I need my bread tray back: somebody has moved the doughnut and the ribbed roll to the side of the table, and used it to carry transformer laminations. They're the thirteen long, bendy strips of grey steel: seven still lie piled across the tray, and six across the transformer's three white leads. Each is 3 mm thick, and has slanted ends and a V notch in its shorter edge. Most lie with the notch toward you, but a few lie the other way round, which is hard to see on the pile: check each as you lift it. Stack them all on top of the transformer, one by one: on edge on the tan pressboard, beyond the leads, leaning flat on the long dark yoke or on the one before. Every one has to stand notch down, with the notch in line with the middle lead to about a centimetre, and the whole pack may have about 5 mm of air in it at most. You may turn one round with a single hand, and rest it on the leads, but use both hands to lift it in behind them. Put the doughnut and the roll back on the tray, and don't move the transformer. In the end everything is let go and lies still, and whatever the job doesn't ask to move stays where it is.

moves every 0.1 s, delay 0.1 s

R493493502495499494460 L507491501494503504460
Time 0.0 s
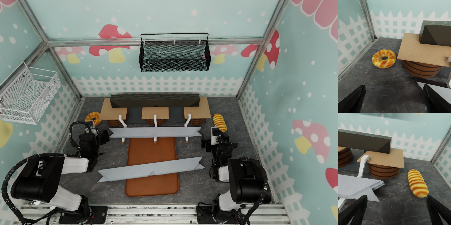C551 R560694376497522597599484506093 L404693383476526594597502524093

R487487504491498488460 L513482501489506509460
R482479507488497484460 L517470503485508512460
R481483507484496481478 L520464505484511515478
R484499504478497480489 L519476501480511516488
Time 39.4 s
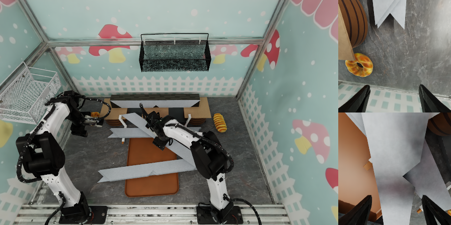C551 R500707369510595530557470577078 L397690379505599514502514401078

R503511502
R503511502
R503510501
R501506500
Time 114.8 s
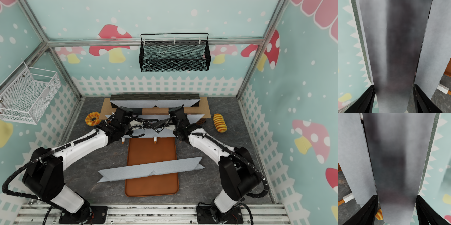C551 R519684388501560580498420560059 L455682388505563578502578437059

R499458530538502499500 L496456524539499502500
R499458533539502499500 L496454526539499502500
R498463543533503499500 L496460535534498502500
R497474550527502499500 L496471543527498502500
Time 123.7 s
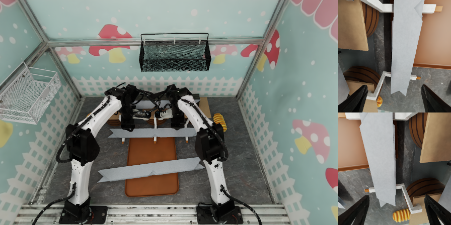C551 R517692388503598518498483598086 L456689387505599512506512401086

R506503487493498498500 L499506494496502501500
R504502490495498498500 L499503497
R503502494497499499500
R501501498
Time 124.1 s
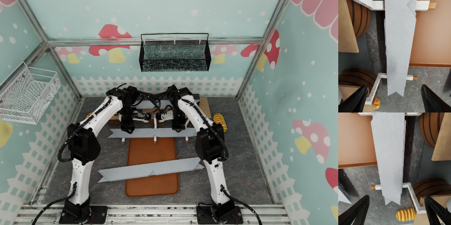C551 R519692385505599512497489599086 L456691385504600508504508400086

hold
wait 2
R499515500497500500491 L498514500497500500491
R499526500495500500491 L496526499495500500491
R499529500495500500495 L495529499495500500495
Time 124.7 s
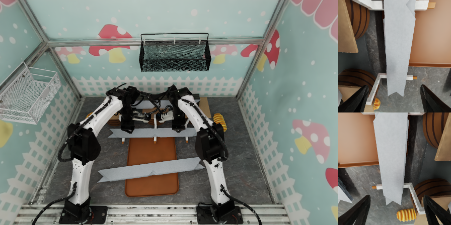C551 R519693384505599510496490599080 L456692385505600507503507400081

R500531499495500500500 L495531498494500500500
R499526500496500500500 L497527499495500499500
R498522501497500500500 L498524499496500499500
R498520501497500500500 L498522498496500499500
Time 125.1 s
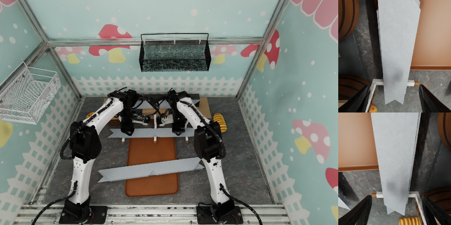C551 R519701384505600504496496600078 L454699385504600501504501400078

R499518500497500500500 L499520497496500500500
R500514499 L499516497497501500500
R500513499 L499516496
R500513499 L499515496
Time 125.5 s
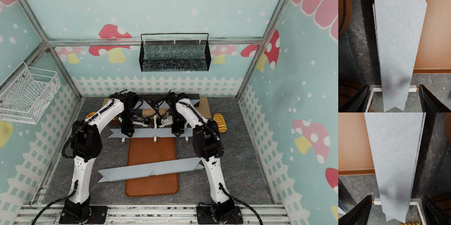C551 R518705384505600502496498600078 L453704386505600499504499400078

R500514499 L499516497
R500514499 L500515497
R500511500 L500513497
R500507500 L500510497
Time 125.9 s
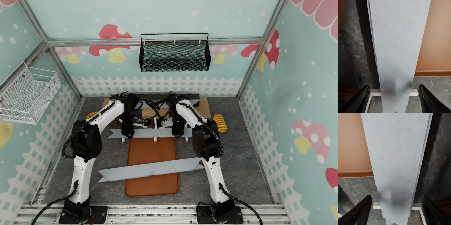C551 R519708384505600501496499600078 L453706385505600499503499400078

R500505500 L500508497
R500505499 L499507496
R500505498 L499507496
R500505498 L499507495
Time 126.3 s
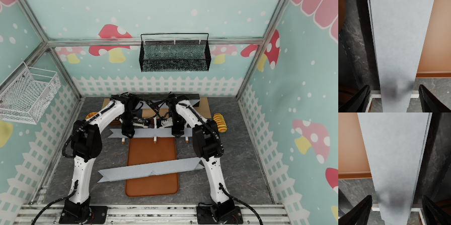C551 R518709384505600502496498600078 L454707386505600499503499400078

R500504499 L499506496
L500503498
hold
hold
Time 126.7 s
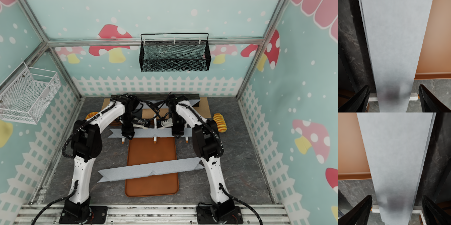C551 R518709384505600501496499600078 L453709385505600498503497400078

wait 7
L500500500
hold
hold
hold
hold
hold
R500499500500500500476 L500501500500500500476
R500499499500500500476 L500501500500500500476
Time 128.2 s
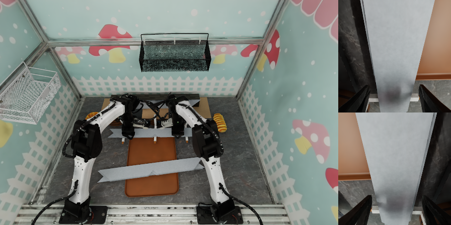C551 R518710384505600501496499600066 L453709385505600498503498400067

R500499500500500500488 L500500500500500500487
R500499499500500500495 L500501499500500500495
R500499499500500500495 L500501499500500500495
R500499500500500500495 L500501499500500500495
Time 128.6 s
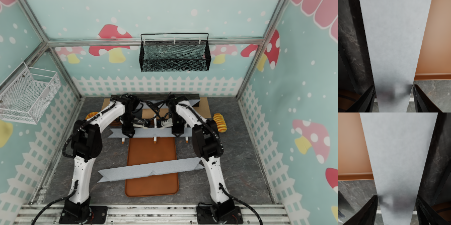C551 R518710384505600501496499600059 L453709385505600498503498400059

R500499500500500500505 L499500498499500500505
R500499499 L499500498
R500499500
R500499499
R501492500 L500493500501500500500
R500486500501500500500 L500486500
R501472500509500501500 L499473500509500500500
R502460501517500501500 L498460501517500500500
R503451503524500501500 L498449503524499501500
R503444510530501500500 L497441510530499501500
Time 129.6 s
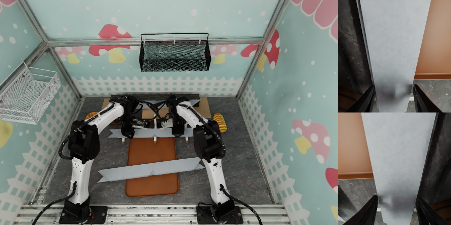C551 R518707382503600504496496600059 L453707383506600501503501400059

R503447517533501500500 L497442517533499502500
R502454519533501499500 L496449518533499503500
R503459520533502499500 L496454519533498503500
R503459521534502499500 L497455520534498503500
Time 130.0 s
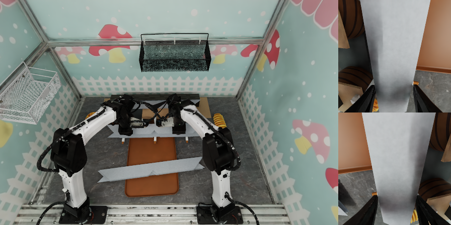C551 R519696381502596528496472596059 L454695382507597525503525403059

R503458522535502499500 L497453521535498503500
R503454524536502499500 L497450523536498503500
R502453525537502499500 L497449524537498503500
R502452525537502499500 L497449525537498503500
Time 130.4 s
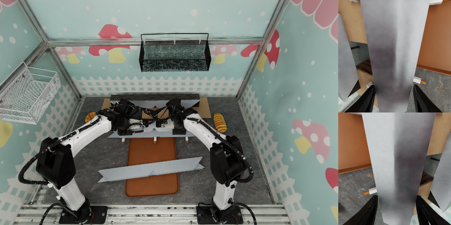C551 R519690383502585553496447585059 L454688383507586550504550414059

R502452526537502500500 L497449525538498503500
R502451526538502500500 L498448526538498503500
R502452526538502500500 L498448526539498503500
R502452526539503500500 L498448526539498503500
